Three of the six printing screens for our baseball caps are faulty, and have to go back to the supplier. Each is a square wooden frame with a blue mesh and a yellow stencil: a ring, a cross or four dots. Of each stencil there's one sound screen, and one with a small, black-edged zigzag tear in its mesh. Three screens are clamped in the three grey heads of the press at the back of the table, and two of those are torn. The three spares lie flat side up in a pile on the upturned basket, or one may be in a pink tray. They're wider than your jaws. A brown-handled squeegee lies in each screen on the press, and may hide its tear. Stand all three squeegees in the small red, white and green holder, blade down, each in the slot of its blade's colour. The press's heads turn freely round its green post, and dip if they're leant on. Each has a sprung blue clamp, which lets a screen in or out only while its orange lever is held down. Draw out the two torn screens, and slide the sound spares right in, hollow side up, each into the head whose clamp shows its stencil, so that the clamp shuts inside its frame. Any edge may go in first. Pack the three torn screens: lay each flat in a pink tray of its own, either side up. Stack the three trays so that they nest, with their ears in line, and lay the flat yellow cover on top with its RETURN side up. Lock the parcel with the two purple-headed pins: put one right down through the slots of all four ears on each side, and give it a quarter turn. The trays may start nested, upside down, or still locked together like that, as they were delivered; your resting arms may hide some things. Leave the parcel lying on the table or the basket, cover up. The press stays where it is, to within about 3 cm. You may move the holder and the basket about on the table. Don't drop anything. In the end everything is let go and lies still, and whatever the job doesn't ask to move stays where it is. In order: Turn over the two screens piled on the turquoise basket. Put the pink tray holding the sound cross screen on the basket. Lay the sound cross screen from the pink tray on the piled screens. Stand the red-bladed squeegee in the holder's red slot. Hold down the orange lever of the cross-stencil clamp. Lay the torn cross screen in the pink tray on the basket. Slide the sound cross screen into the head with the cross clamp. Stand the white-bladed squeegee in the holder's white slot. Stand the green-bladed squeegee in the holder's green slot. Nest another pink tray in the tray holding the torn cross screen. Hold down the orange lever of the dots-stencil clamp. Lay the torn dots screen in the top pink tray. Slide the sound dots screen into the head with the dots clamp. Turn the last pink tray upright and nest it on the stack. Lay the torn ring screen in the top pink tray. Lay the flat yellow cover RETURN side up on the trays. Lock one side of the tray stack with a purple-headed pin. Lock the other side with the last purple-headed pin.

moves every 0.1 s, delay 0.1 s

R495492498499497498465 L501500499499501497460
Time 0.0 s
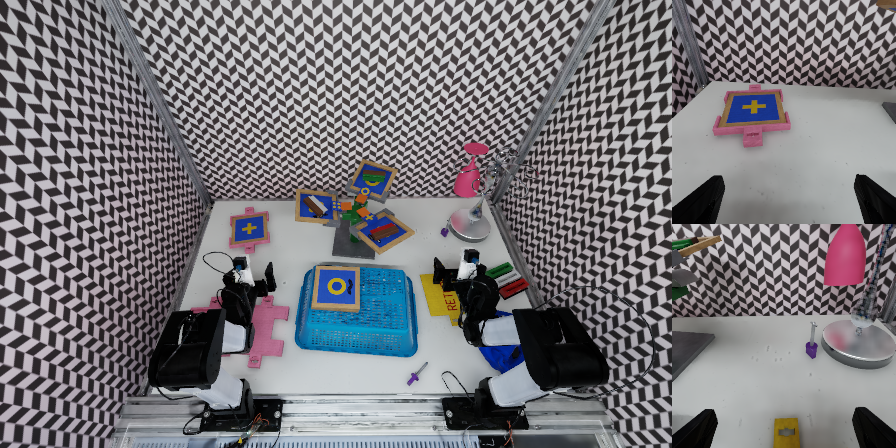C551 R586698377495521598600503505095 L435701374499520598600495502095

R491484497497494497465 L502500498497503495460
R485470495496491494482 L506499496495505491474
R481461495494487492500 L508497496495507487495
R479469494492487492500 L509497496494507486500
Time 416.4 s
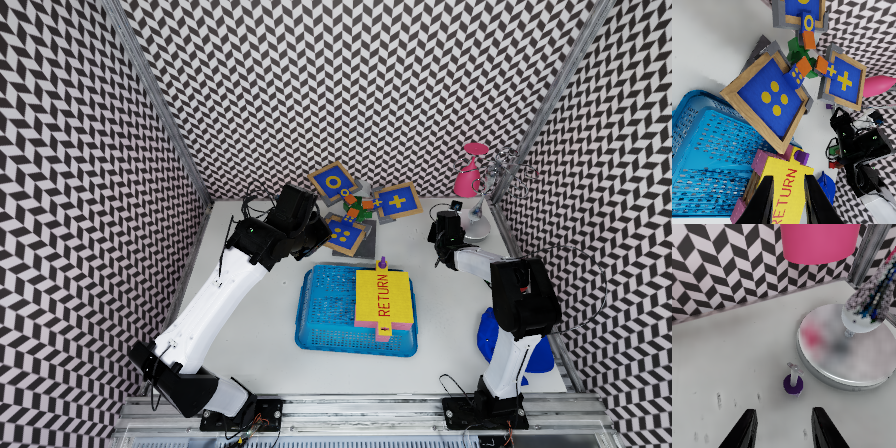C551 R592703412530552580594500465039 L491648362537573558574439529024

hold
hold
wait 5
R505503506500498500500
R511504514500496500500
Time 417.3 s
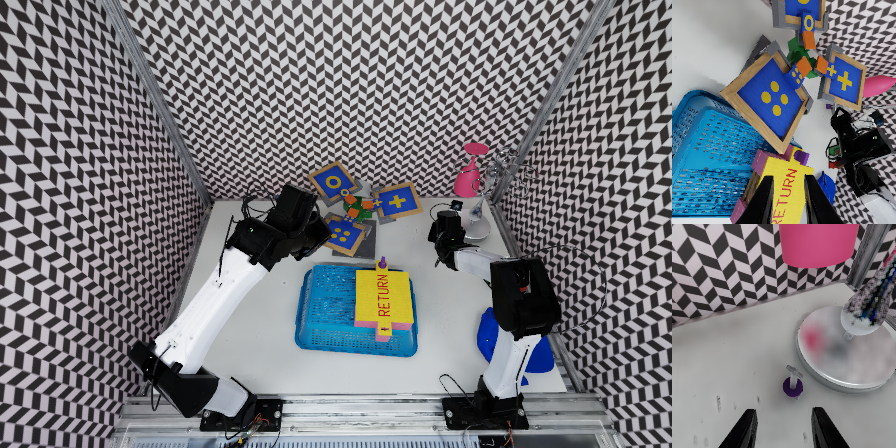C551 R592703412530551580594500465039 L491648362537573558574439529024

R515508521500494500500
R513507523501493501500
R507505520501492501500
R499507514501492502500
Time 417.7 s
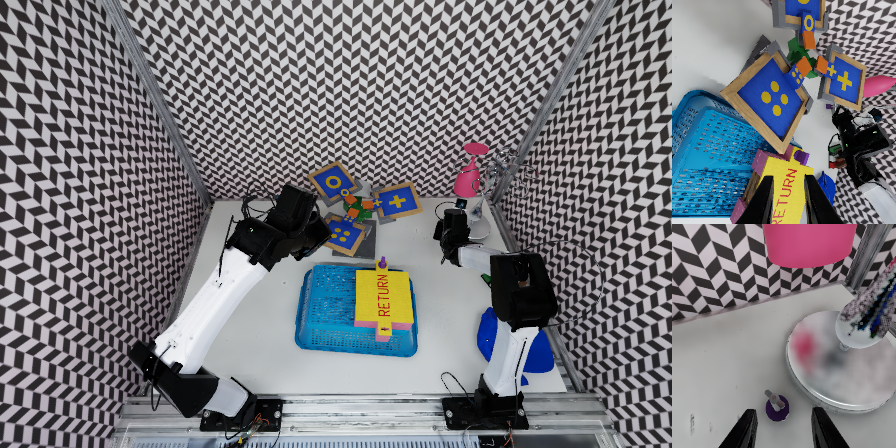C551 R598707417530552580594498466039 L491648362537573558574439529024

R495507509502494502500
R494508506502495502500
R495508504502496502500
R495506503501497502500
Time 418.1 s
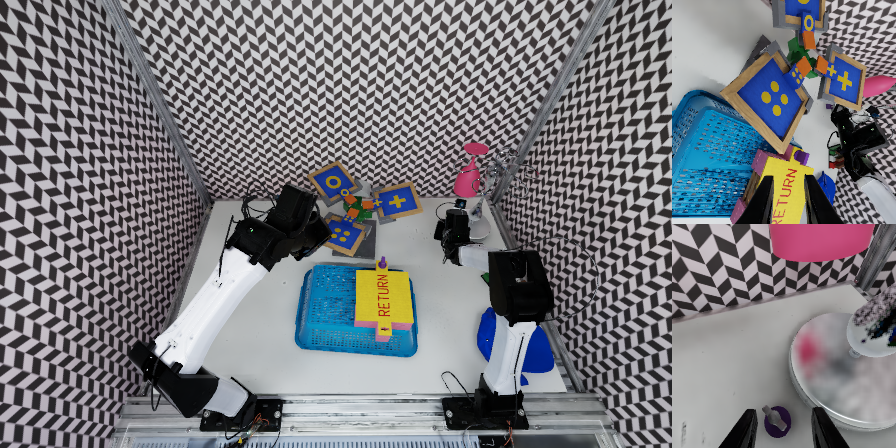C551 R598710420527551582595499470039 L491648362537573558574439529024

R496508501
R497510500
R497512499
R497511499
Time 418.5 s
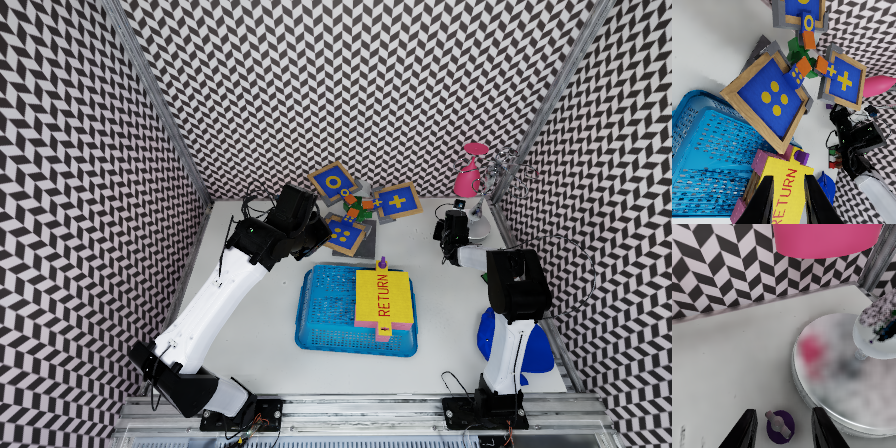C551 R598711420526551582595500470039 L491648362537573558574439529024

R497509498
R497507498
R497506497
R497507497
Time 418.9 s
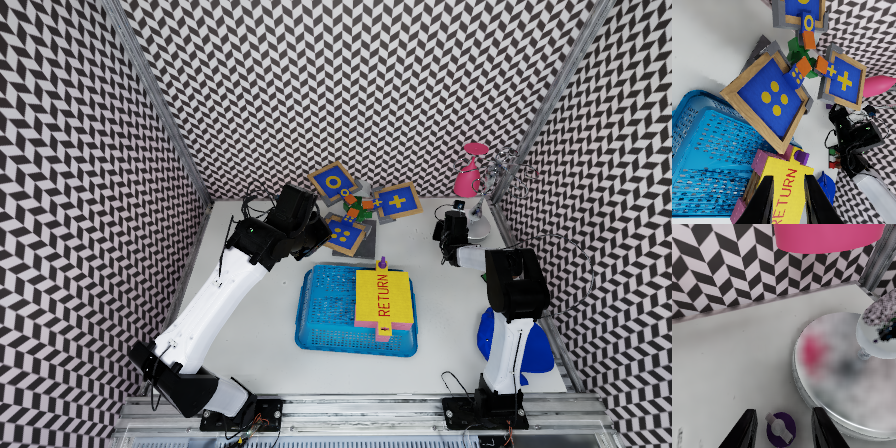C551 R598711421526550582595500470039 L491648362537573558574439529024

R497507497
R498506497
R499504498
R500503499
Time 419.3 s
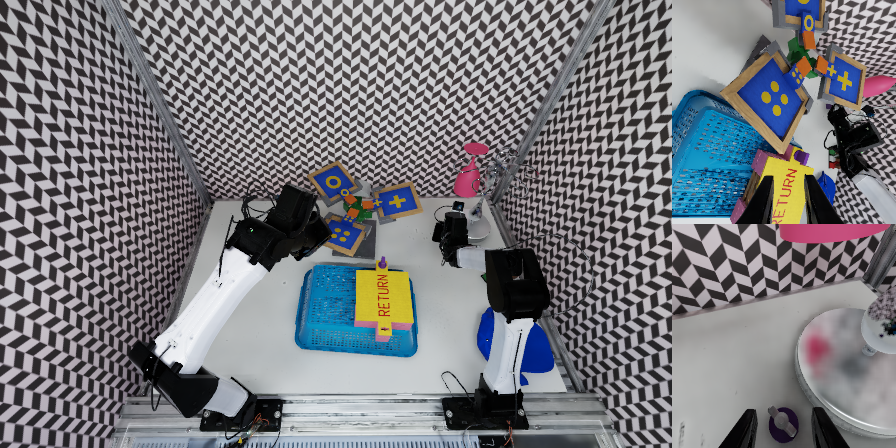C551 R597713420524551582596500472039 L491648362537573558574439529024

hold
hold
R500500500500500500460
R500500500500500499460
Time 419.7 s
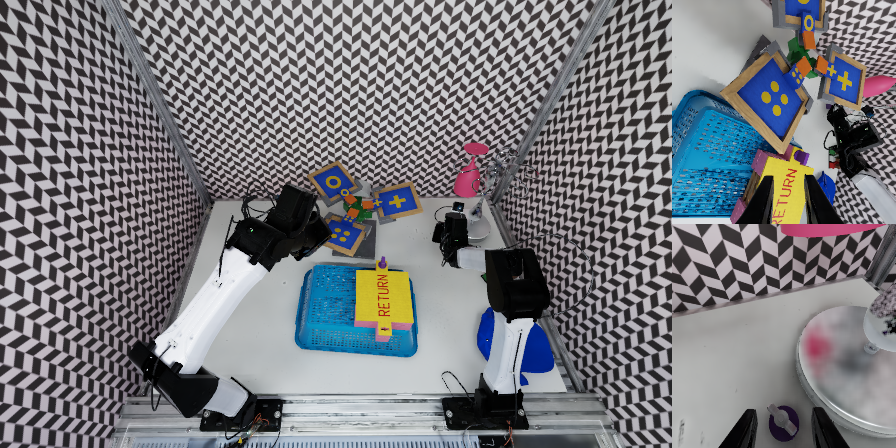C551 R597713420524552582596501472017 L491648362537573558574439529024

R500500500500500499482
R500500500500500500494
R500500500500500500494
R500500500500500500494
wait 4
R500496500 L503499495502502499510
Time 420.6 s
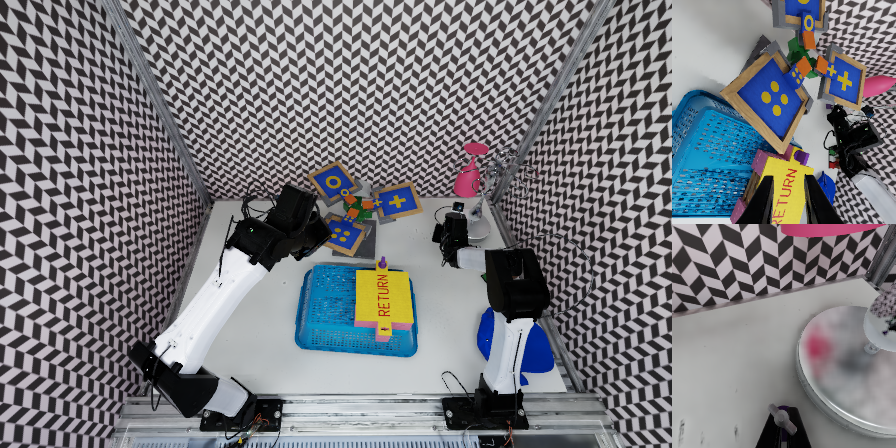C551 R597713420524552582596501472006 L491648362537573558574439529024

R500492500 L506498491505504497510
R500484499 L509495482509509495506
R500477499 L513489476514513492500
R493467491503499502494 L517483472518516490500
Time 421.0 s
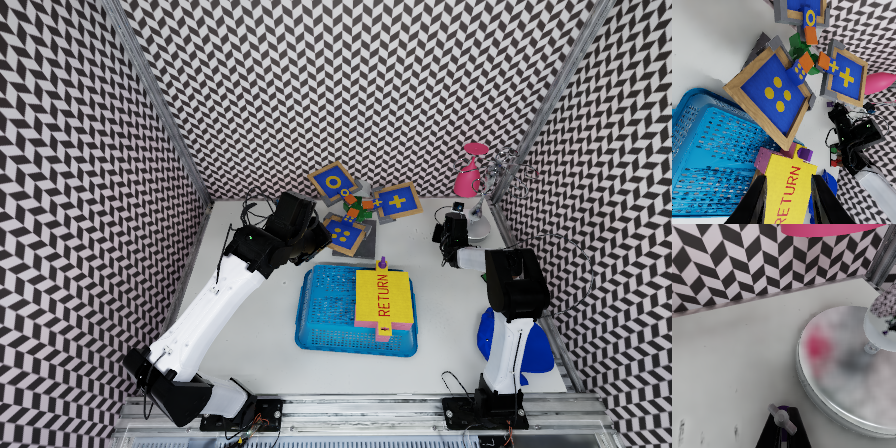C551 R597713420524552582596501472006 L491650358541570559574437524034

R487458484506499504494 L520480472521517488500
R480452476510498507494 L520481477519516489500
R476451472513497510494 L519482482518515490500
R471453472515496513494 L518482485516514490500
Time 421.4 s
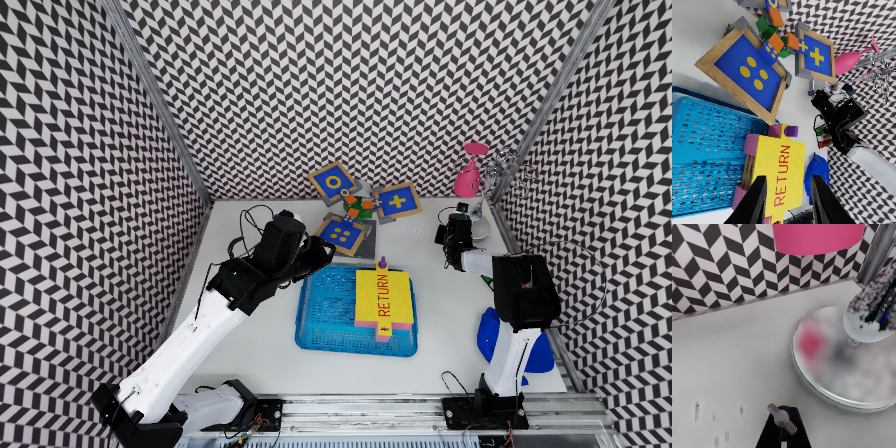C551 R596706412523550583596504472006 L495647349555556562570428503034

R476461482514497511494 L515486489513511493500
R476459483515497512494 L515486487513511493500
R475458480515497514494 L515485484513511492500
R472455472516496515494 L515487480514512492500
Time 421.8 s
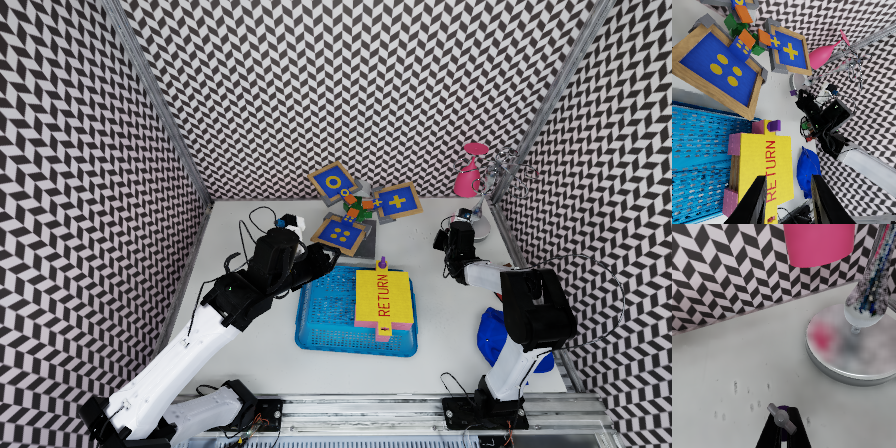C551 R591701405517546587596514474006 L497645346563547562566425491034

R477457482514497513494 L512487485512510493500
R477457482515497514494 L512485485512511493500
R477460479514496515494 L513486484513511492500
R474461471513496516494 L514487479514513492500
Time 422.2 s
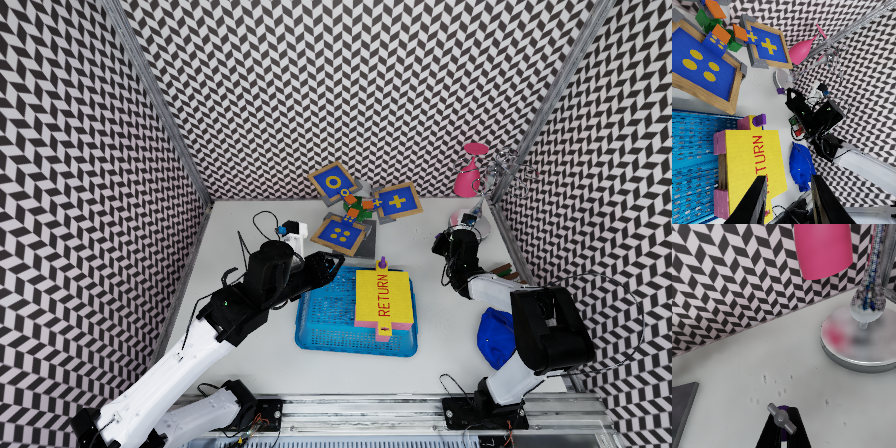C551 R585693396509538592593529479006 L500644341571537560559423477034

R472456470514495518494 L515486476515514491500
R472454470515495520494 L515482477517514490500
R474459470513495519494 L515482477516514491500
R474462470512494520494 L515482476516514491500
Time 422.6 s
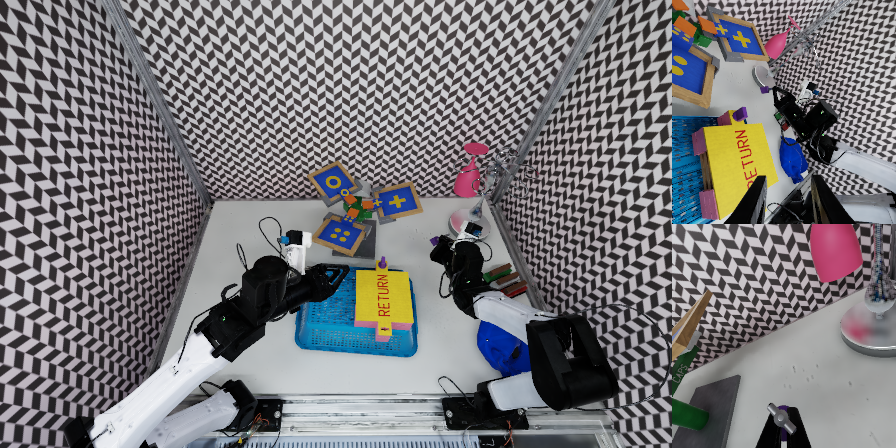C551 R578684386500528596588545486006 L503643334580525555551423462034

R474462469511494521494 L514482475517514490500
R476465471509494520494 L513484476516513491500
R476465469509494520494 L513483475517514490500
R476468468507494521494 L513481474517514490500
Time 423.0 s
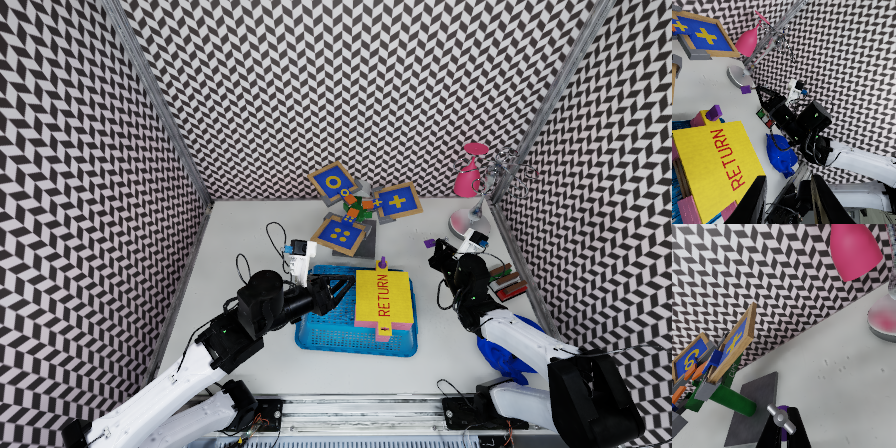C551 R571675377491518598579561497006 L506641328587514548541425448034

R478475469504494519494 L512483475516513490500
R479475468503494520494 L514482475517513490500
R480476467502494520494 L517481476517514490500
R483480470501495518494 L516482478516512491500
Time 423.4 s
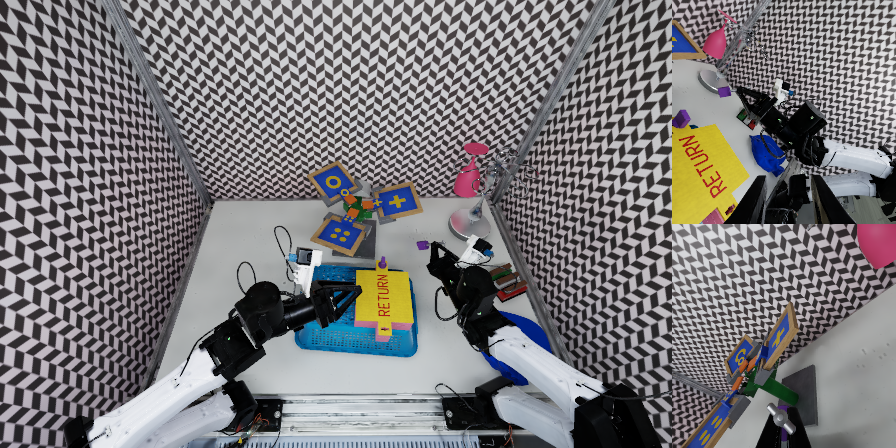C551 R563666367480509598566575507006 L510639322592502539529430435034

R484480470501495519494 L518484486512509492500
R485481469500495519494 L520487493509506494500
R486484471499496517494 L518490497506504496500
R486481470499496518494 L512491497505503497500
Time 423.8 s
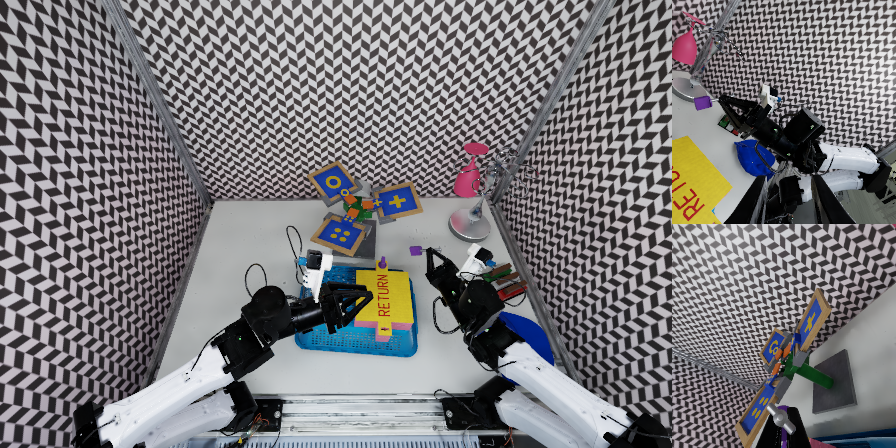C551 R556659358471502596551585514006 L517638320595497532522433429034

R486481469498496520494 L504487497505502496500
R489483473498496517494 L501485496505501495500
R490481472497496519494 L501486497505501496500
R489479472497496519494 L501488497504501497500
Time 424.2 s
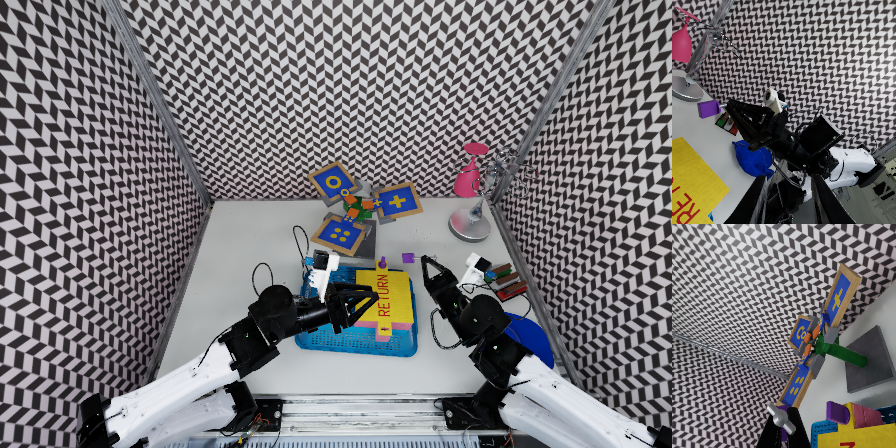C551 R551655350465497594536592516006 L517638320595496531521434428034

R489480474497496517494 L501489497504501497500
R491475473497496519494 L501490497503501497500
R492470472497497521494 L500491498503501498500
R493471475498497519494 L500494499
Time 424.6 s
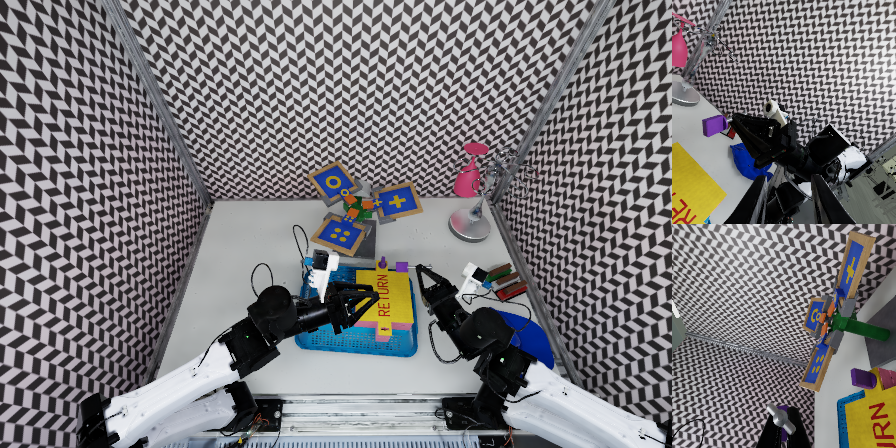C551 R544651340457494590518597515006 L518636319595493530519435426034

R493469474497497520494 L500497500
R496469476497497520494
R496470477497497519494
R498471480497498518494
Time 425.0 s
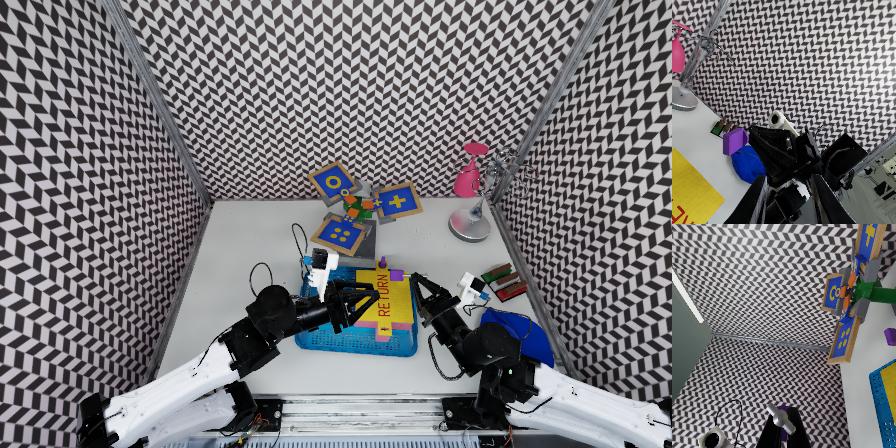C551 R539645331451489587501599512006 L518634319595492530518436425034

R501472483497499517494
R501473485497499516494
R502476488497499514494
R502480491498500511494
